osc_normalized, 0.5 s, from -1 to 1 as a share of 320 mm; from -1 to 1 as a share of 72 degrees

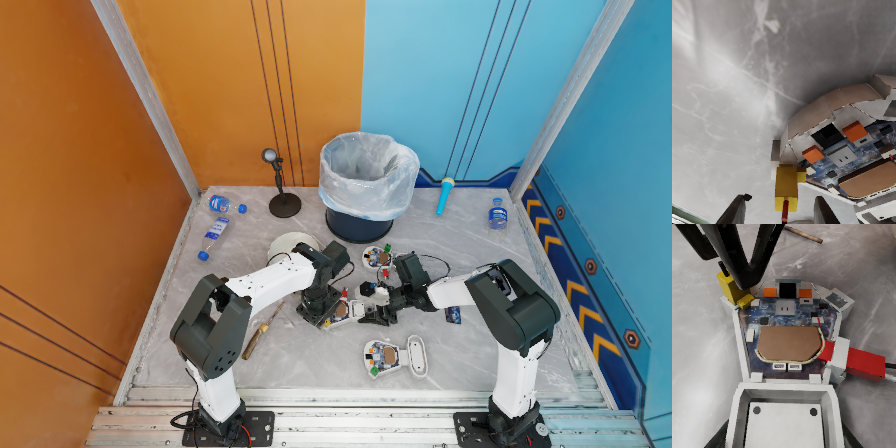R 280 -5 13, -4 84 -54, 100 5 0, 54. L 235 96 54, -10 -10 -99, 78 -63 -2, 39. Camera -123 51 882, 63 1 -77, 1 -100 -1

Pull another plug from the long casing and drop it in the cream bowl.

[0.000, 0.000, 0.000, 0.000, 0.000, 0.000, 0.73, -0.015, 0.006, -0.014, 0.009, 0.010, -0.002, 0.15]
